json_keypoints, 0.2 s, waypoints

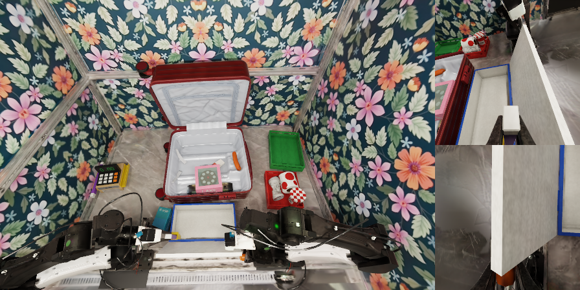R -23 -160 180, -25 41 -88, 96 0 -27, 21. L 32 104 229, 7 -89 -45, -98 4 -22, 14. Camera -135 -72 897, 64 0 -77, -2 -100 -2
{"right": {"points": [7.6, -208.6, 285.1, -42.4, -159.8, 185.3, -2.7, -159.7, 174.0]}, "left": {"points": [23.8, 210.7, 282.7, 15.4, 104.4, 225.2, 48.3, 103.1, 232.6]}}

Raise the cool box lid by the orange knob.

{"right": {"points": [7.6, -208.6, 285.1, -37.4, -159.8, 183.9, -7.8, -159.7, 175.5]}, "left": {"points": [23.8, 211.1, 281.9, 22.2, 104.0, 226.9, 41.7, 103.5, 231.1]}}
